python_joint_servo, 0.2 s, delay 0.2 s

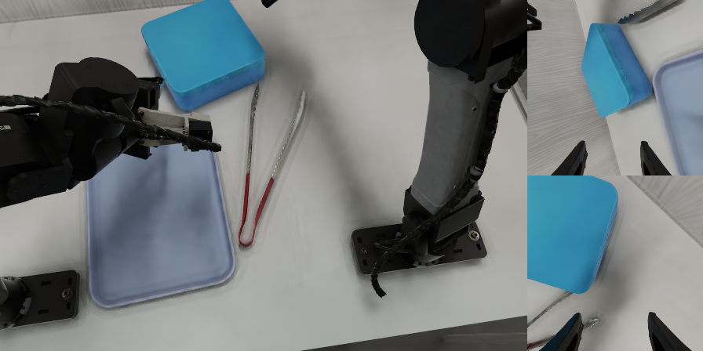R joints 19 114 106 -66 -6 -20, 413 -152 158, 22 18 -96, 64 -77 0, 60. L joints -59 72 35 -3 -28 69, 245 58 135, 75 -34 -57, -51 24 -82, 50. Camera -100 -52 597, 40 -6 -92, -14 -99 0
right.servo_j([0.328, 1.994, 1.845, -1.157, -0.106, -0.355])
right.gripper.move(0.060)
left.servo_j([-1.029, 1.260, 0.614, -0.047, -0.490, 1.206])
left.gripper.move(0.050)

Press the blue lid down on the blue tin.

right.servo_j([0.328, 2.000, 1.849, -1.162, -0.104, -0.350])
